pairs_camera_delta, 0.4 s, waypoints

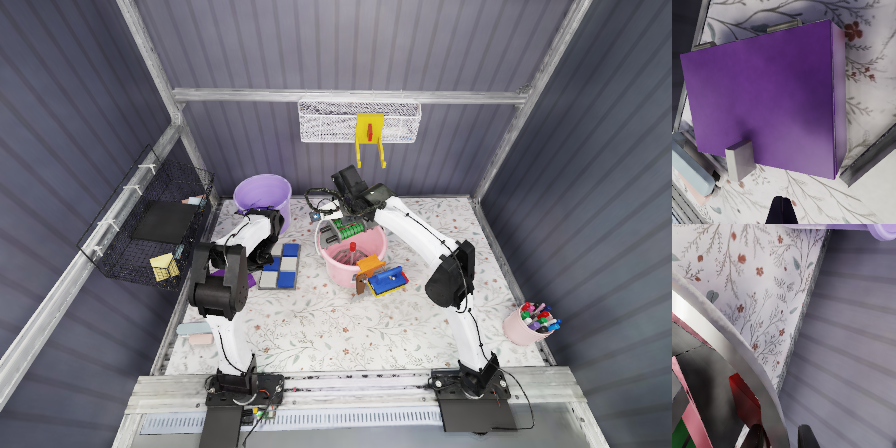R 10 -54 886, -28 -1 96, -30 -95 -10, 20. L -288 151 887, -53 62 58, 72 -3 69, 0. Camera 878, 1 -64 -76

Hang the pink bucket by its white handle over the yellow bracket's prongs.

R: position x=+1 y=+1 z=-2 rotation rx=-0.2 ry=+0.0 rz=-0.1 grip=-9 | L: position x=+0 y=+0 z=+0 rotation rx=-0.1 ry=+0.0 rz=+0.0
